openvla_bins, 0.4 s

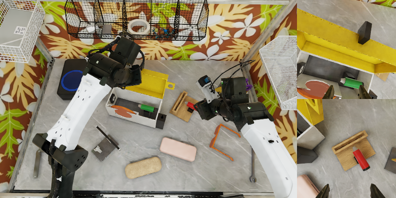R 210 20 701, -29 -7 95, 87 -43 24, 54. L -64 -81 685, 16 -3 99, 98 -13 -16, 32. Camera 834, 1 -46 -89

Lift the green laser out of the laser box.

128 128 128 128 128 128 148 125 150 134 92 124 80 101
